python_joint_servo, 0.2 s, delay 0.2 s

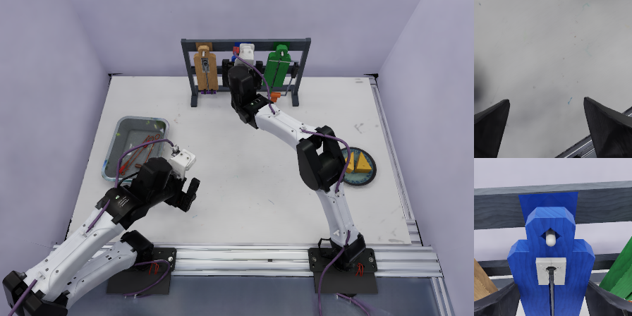R joints 37 130 108 12 38 7, 571 -1 204, 99 -4 -15, -4 -100 -2, 72. L joints -36 42 37 -40 -3 -2, 181 178 137, 59 -38 -71, -54 -84 0, 85. Camera -148 8 966, 46 1 -89, 0 -100 -1
right.servo_j([0.641, 2.267, 1.887, 0.207, 0.669, 0.129])
right.gripper.move(0.072)
left.servo_j([-0.625, 0.727, 0.649, -0.699, -0.061, -0.036])
left.gripper.move(0.085)

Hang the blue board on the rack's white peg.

right.servo_j([0.631, 2.321, 1.960, 0.200, 0.667, 0.131])
right.gripper.move(0.031)
left.gripper.move(0.086)
